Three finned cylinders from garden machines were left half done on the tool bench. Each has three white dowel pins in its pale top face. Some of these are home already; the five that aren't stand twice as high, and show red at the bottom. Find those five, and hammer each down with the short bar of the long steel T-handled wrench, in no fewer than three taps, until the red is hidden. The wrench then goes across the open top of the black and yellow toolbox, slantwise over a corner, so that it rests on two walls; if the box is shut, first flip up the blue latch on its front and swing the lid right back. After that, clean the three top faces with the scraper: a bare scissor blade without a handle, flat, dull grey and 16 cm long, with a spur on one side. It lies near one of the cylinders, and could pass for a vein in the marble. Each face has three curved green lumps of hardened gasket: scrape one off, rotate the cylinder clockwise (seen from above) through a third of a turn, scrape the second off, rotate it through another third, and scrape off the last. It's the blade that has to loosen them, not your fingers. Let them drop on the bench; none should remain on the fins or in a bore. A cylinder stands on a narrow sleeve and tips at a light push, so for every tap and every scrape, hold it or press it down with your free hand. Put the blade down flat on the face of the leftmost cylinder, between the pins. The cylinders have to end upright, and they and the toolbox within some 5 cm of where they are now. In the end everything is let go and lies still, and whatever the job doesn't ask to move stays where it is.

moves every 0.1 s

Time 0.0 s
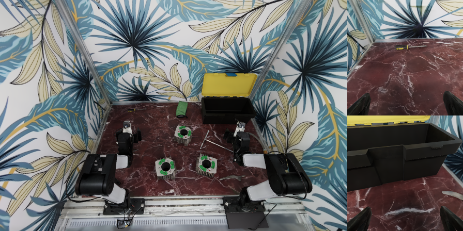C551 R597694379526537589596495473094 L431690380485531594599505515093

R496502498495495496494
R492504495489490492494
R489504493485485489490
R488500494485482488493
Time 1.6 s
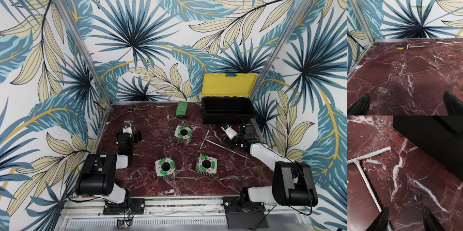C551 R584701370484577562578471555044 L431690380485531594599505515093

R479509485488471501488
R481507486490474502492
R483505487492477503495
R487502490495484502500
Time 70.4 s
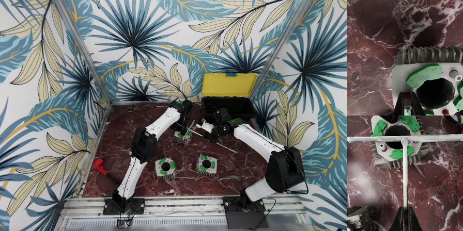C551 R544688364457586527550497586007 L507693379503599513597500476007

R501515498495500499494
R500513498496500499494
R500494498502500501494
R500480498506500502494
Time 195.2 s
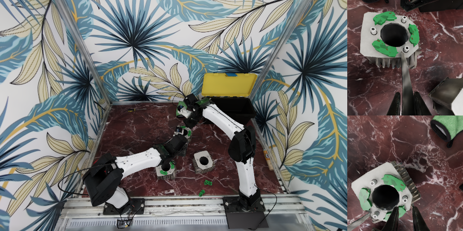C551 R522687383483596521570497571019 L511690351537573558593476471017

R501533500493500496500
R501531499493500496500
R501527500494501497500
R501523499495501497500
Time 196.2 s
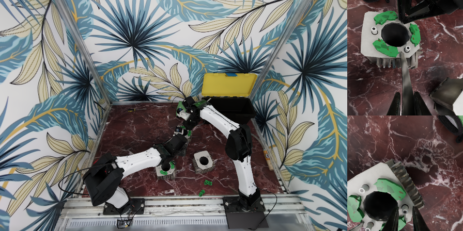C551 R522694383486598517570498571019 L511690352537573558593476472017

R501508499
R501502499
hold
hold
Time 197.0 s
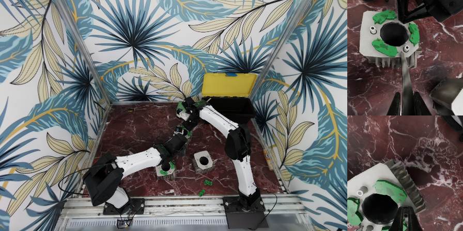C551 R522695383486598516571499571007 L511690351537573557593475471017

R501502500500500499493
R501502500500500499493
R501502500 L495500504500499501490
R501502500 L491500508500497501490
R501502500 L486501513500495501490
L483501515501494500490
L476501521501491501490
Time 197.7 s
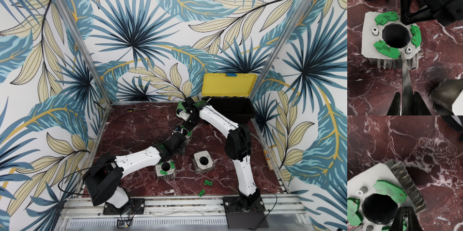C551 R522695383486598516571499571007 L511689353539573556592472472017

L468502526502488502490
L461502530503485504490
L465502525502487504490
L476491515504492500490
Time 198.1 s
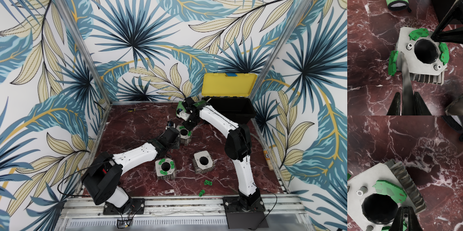C551 R522695383486598516571499570007 L501690361530573561595474484017

L482478511506494497490
L476474515508492496490
L468474520508489495490
L464481522507488496490
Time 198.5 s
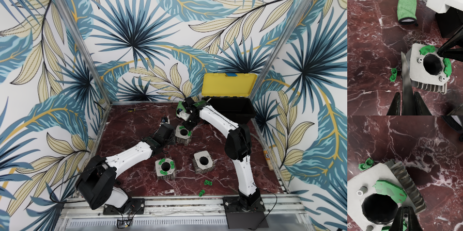C551 R522695383486598516571499570007 L493683366527569567595471491017

R501501499500500500514 L461487521507488497490
R501501499500500500513 L461487520507488497490
R501501499500500500511 L462486518508488497490
R502501499 L476488513507492498490
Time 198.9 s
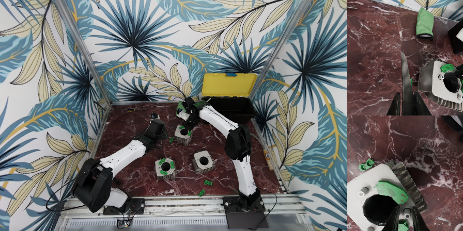C551 R522695383485598516571499570019 L481680373519566573595469503017

L489492506506496498490
R502501499 L496495502504498499490
R502501499 L497496501504499499490
R502486499502500501500 L498496500503499499490
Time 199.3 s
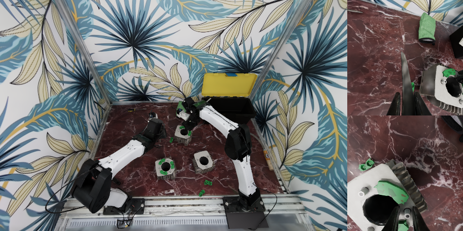C551 R522695383485598516571499570019 L480680374518565574595469504017

R501472499505500503500 L498496500503499499490
R501457499508500505500 L499496500503499500490
R501443499511500507500 L499497501
R500443500511500507500 L499498501
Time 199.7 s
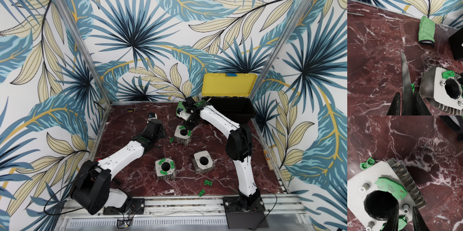C551 R523692382485597517571499570019 L479679374518563575595468504017

R499439500513497507500
R499440499513493507500
R498452496510486505500
R497462494508480503500
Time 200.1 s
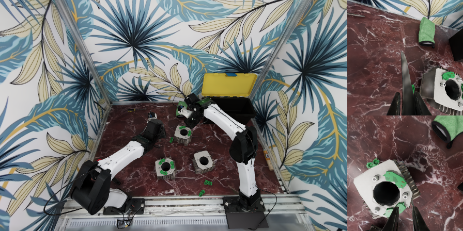C551 R523685382482596522566496575019 L479679374518563576595468504017

R495471491506475502500
R493474490505472502500
R492475490504471503500
R491477490504470503500
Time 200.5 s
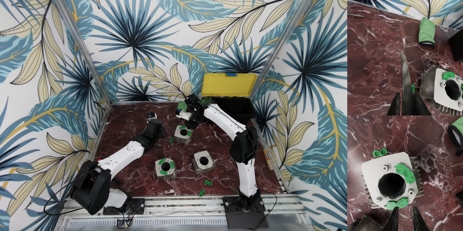C551 R523685379480597516547494588019 L479679374518563576595468504017

R491480491503470504500
R491484490502470504500
R491488490502470504500
R491490489501469504500
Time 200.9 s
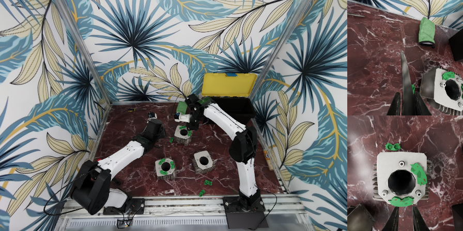C551 R522685377478597511525495597019 L479679374518563576595468504017

R490490489501469505500
R490490489501469506500
R490490489502470507500
R491489489502470508500
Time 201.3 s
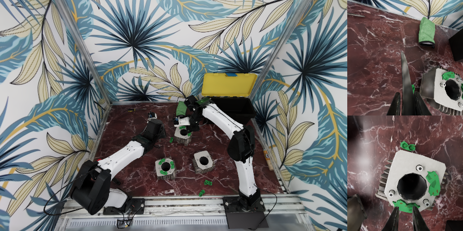C551 R521687374475597502494496600019 L479679374518563576595468504017

R491489489501471508500
R492491489500473508500
R492491490500477507500
R492489490501479508500
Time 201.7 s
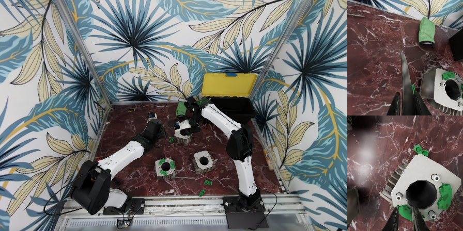C551 R520690371473596494470497596019 L479679374518563576595468504017

R491486491502479509500
R491487490501480509500
R492487492500485508500
R494487493500490507500
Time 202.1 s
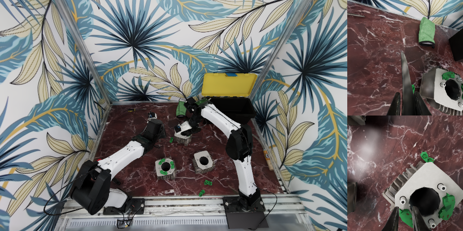C551 R519691370471595491456495590019 L479679374518563576595468504017

R494486495500495506500
R495484496500497506500
R495484497500498505500
R495484497500498505500
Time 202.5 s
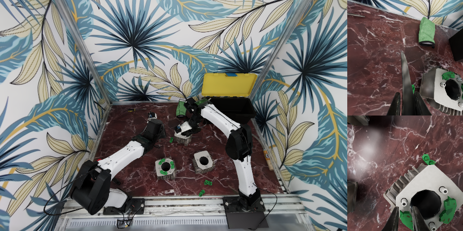C551 R518691369470595489454495588019 L479679374518563576595468504017

R496485498501499504500
R497487499501499504500
R498490499
R499490500
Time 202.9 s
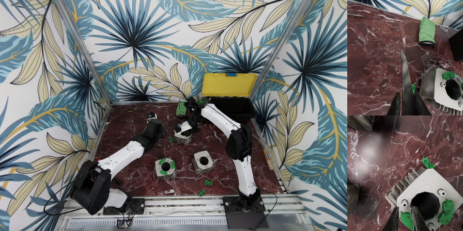C551 R517689369467594488453495588019 L479679374517563576595469504017

R500491501
R500493501
R500494500
R500495500
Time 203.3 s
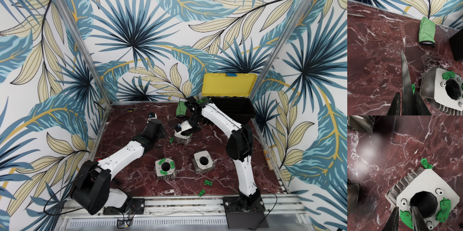C551 R517688369466594489453494588019 L479679374517563576595469504017

R500497500
hold
R500502500
R500503500
R500503500
R500503500
R501503500
R501503501
R501503500
R500503500
R500502500
R501502500
R501502500
R501507499498500498500
R501511499497500498500
R501512499497500498500
R501515499497500497500
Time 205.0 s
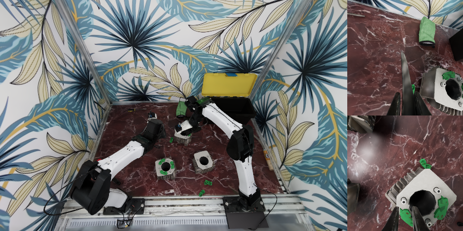C551 R517687369466593489453493588019 L479679374517563576595469504017

R501518499496500497500
R501520500496500497500
R501522501495500496500
R501522500495500496500
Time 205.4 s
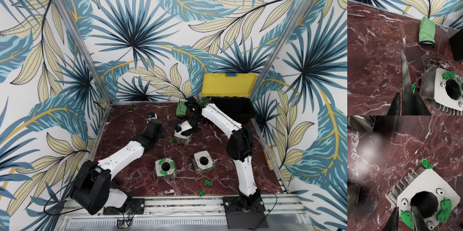C551 R517688369467594488453494588019 L479679374517563576595469504017

R501520500495500496500
R501515500497500497500
R501512500497500498500
R501511500497500498500
R501511500498500498500
R501511500498500498500
R501511500497500498500
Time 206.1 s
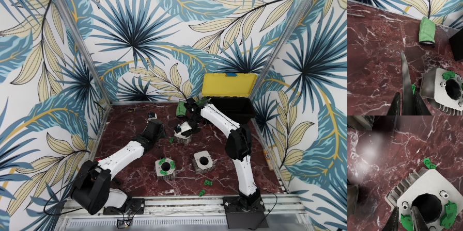C551 R517691369468594486452497588019 L479679374517563576595469504017

R501511500497500498500
R501509500
R501502500
R501496501
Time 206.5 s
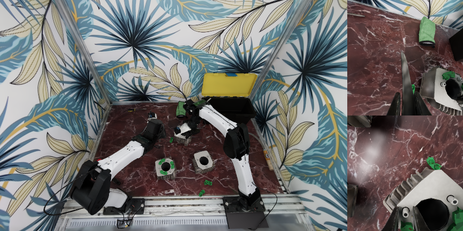C551 R517695368470594484452500588019 L479679374517563576595469504017

R501495501
R500496501
R500497501
R499498500
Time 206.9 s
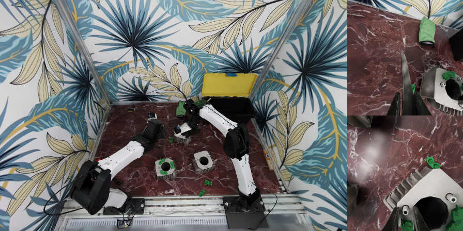C551 R518694368470594484453500588019 L479679374517563576595469504017

R500498500
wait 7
R500499500501500500481
R500499500501500500480
R500499500501500500493
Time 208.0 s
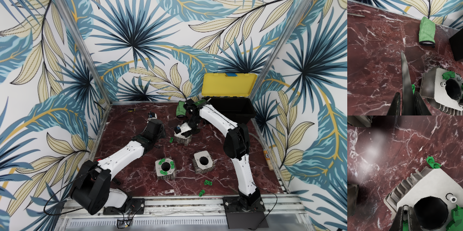C551 R518694368470594484453500588007 L479679374517563576595469504017

R500499501501500500493
R500499501501500500493
R495498507503507501493
R491498513506514501493
R490498514506521501493
R491498515506526501493
R490497516506529501493
